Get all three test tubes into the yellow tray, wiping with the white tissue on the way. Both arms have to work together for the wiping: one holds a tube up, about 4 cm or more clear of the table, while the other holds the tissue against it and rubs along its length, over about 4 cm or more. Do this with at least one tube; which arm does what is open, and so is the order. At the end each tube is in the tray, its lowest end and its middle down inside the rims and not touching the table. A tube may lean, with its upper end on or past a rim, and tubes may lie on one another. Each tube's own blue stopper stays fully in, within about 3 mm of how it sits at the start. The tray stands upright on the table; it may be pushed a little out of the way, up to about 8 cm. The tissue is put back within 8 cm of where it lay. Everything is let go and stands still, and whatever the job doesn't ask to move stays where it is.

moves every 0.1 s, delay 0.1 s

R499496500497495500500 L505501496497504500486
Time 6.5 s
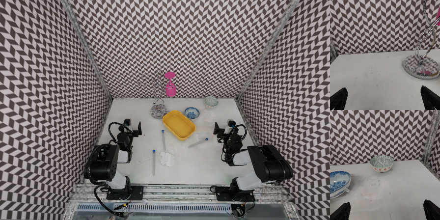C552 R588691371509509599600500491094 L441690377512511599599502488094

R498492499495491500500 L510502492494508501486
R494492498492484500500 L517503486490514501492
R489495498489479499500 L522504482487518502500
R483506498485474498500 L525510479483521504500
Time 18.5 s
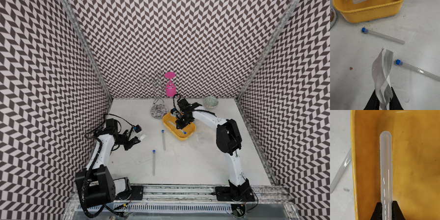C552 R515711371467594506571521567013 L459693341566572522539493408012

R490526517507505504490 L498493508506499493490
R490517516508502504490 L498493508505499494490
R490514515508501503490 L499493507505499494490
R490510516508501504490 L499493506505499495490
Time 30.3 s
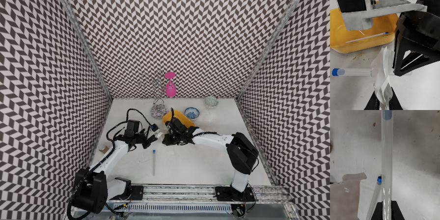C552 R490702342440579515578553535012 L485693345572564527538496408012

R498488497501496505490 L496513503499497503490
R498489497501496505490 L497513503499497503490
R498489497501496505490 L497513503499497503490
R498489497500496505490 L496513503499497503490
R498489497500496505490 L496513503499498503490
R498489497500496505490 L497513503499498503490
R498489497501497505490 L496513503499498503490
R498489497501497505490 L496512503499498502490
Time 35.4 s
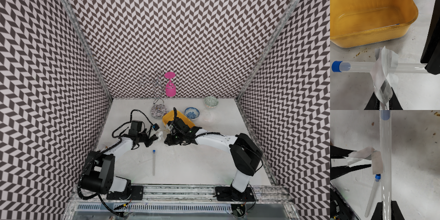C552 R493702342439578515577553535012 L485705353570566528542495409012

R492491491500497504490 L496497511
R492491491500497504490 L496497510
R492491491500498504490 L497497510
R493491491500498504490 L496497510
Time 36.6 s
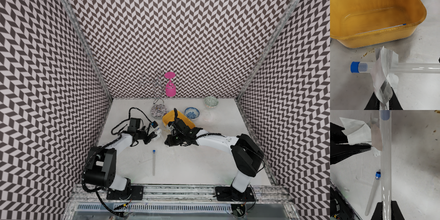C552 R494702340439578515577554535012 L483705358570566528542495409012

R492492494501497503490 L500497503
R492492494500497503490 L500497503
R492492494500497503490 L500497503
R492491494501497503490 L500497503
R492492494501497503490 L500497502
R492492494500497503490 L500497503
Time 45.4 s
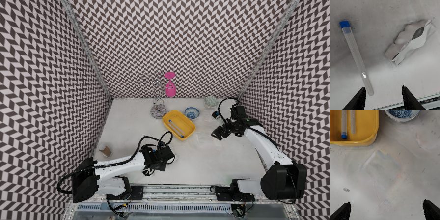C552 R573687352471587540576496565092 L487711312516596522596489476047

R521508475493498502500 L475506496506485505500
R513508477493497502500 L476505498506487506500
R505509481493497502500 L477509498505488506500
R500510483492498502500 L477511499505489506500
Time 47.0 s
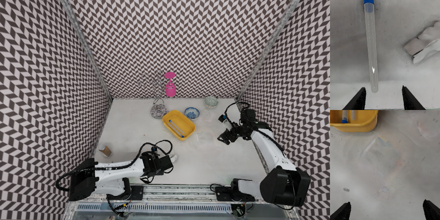C552 R580688346469588536574499567092 L481716308510595528599490499047

R500504497 L484504503504498506500
R500503498 L484504503504498506500
R500503499 L484504503504498506500
R501503500 L484504503504498506500
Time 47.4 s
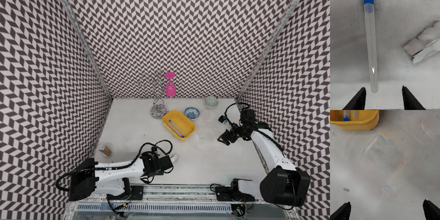C552 R580688345468588535574500567092 L481716308510595528599490499047

R501503500 L484504503504498506500
R501502500 L485503503504498505500
R501503500 L490501502503499504500
R501503500 L494499501502499502500
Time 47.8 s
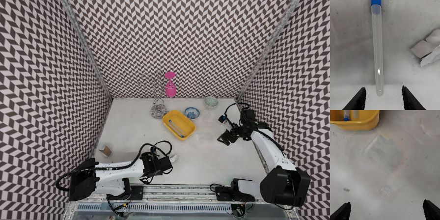C552 R580688345468588535574500567092 L479717309507595531600493500047

R501502500 L496498501
R501503500 L496499500
R501503500 L497499500
R501503500 L497499500
R501503500 L497499500
R501503500 L497499500
R500502500 L497499500
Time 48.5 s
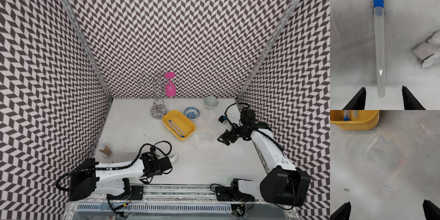C552 R580689345468588535575500567092 L478717309506595532600494500047

R500502500 L497499499
L498499499
hold
hold
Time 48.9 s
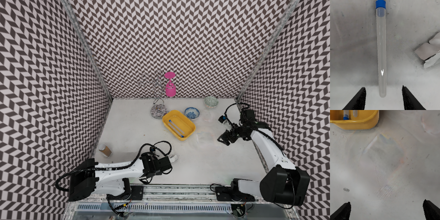C552 R580689345468588534575501567092 L478717309505595532600494501047

hold
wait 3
L499506507
L498513513
L498518518
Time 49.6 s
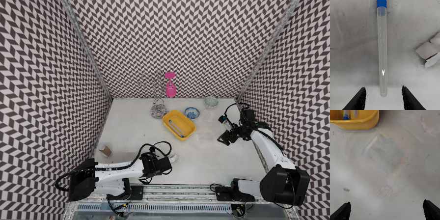C552 R580689345468589534575501567092 L477718309504595532600495501047

L501520521
L506520515
L509519510500503497500
L509515505500503497500
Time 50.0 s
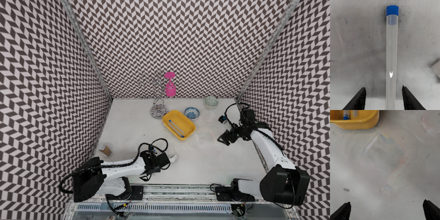C552 R580689345468589534575501567092 L474724314502595532600497503047

L508512504500502497500
L508509503500501497500
L506508503
L505506502499501498460
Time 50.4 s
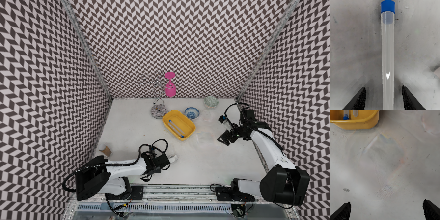C552 R580689345468589534575501567092 L476727314503594533600496502047

L504505501499501498460
L503504501499501499474
L502504500498501500488
L502504500498501500488
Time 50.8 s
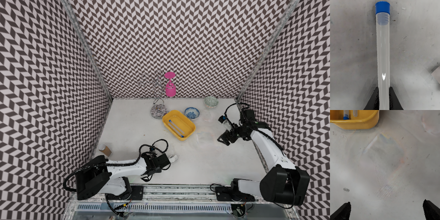C552 R580689345468589534575501567092 L476727315504594534600495502013

L502504500498501500488
L502490500498500499490
L502475500498499499490
L507457507499496497490
L513444513500493494490
L517452521499491494490
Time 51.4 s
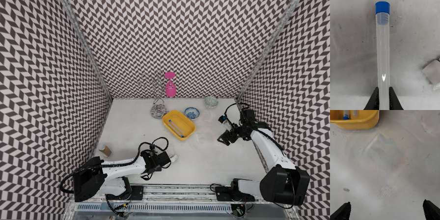C552 R580689345468589534575501567092 L478720316505594534600494503013

L517467524498490495490
L518480525497491497490
L522487528497491496490
L527488532499491494490
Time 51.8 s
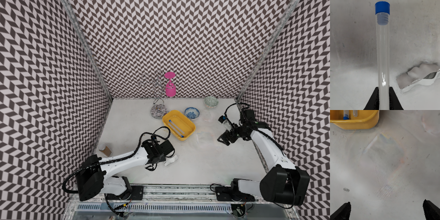C552 R580689345468589534575501567092 L483709325506593535599489513013

L530489536500491492490
L523492526500493493490
L525492527501493492490
L528491530501493492490
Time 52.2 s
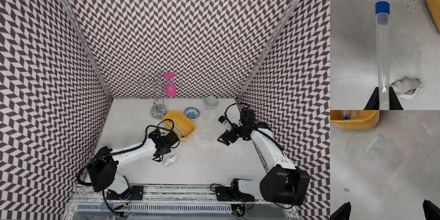C552 R580689345468589534575501567092 L489707334505593536597487521013

L533490538502491491490
L527492530501493492490
L526492529501493492490
L527491531501492492490
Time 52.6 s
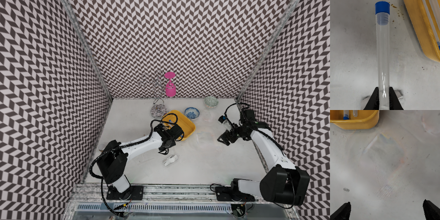C552 R580689345468589534575501567092 L496705343507593537595482527013

L531490539502491491490
L523494529501493493490
L522494528501493494490
L525494530501492493490
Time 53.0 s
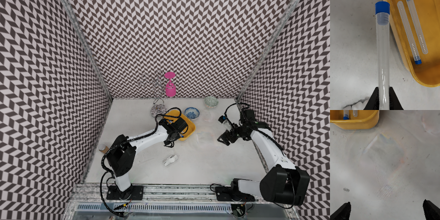C552 R580689345468589534575501567092 L503703352508591540591477533013

L530492538502491492490
L521495528501492494490
L520495527501492495490
L521494529501492495490
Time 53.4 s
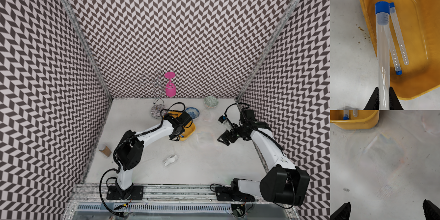C552 R580689345468589534575501567092 L511701361510590543588472539013

L527493538502490494490
L518496529501492495490
L516500528501492496490
L516501530501491497490
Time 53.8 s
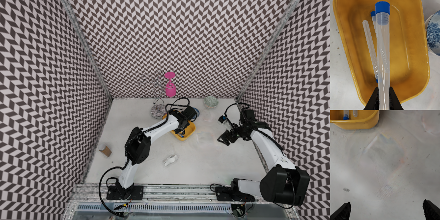C552 R580689345468589534575501567092 L519700370512589545583466545013

L523500537502490496490
L522511537502489497490
L517522532501489498490
L510525525500491499490
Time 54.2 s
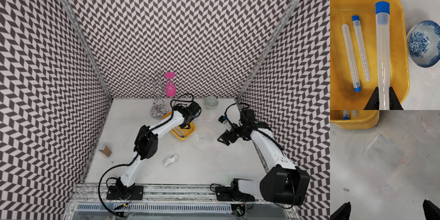C552 R580689345468589534575501567092 L527700381512587548577462550013

L505533517499492500490
L501537513500494501490
L500529510501495500490
L501534510501496500490
